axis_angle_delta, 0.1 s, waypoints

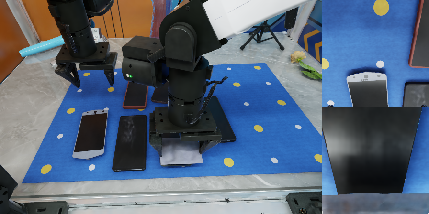R 114 -12 51, -12 3 -99, 3 -100 -4, 78. L 285 186 105, 8 1 -100, 0 -100 -1, 81. Camera -108 26 392, 72 0 -70, -3 -100 -3

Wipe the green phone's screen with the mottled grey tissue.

right position: -0.2 0.4 -0.1; rotation: -0.12 -0.69 -0.71 0.8; gripper: 6.7
left position: -0.1 -0.1 0.1; gripper: 8.0
